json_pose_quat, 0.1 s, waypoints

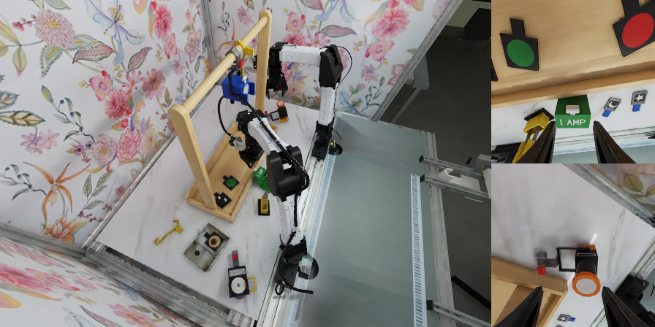R 302 -400 163, -9 -17 -98, -88 -44 16, 69. L 266 14 123, -6 2 -100, -22 -98 0, 45. Camera 92 508 883, 22 -52 -83, -92 -38 -1
{"right": {"position": [0.302, -0.400, 0.163], "rotation": [0.096, 0.849, -0.519, 0.004], "gripper": 0.069}, "left": {"position": [0.266, 0.014, 0.123], "rotation": [0.005, -0.994, 0.110, 0.030], "gripper": 0.045}}

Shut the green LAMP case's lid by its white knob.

{"right": {"position": [0.278, -0.395, 0.150], "rotation": [0.120, 0.851, -0.509, -0.046]}, "left": {"rotation": [0.007, -0.994, 0.107, 0.030], "gripper": 0.044}}
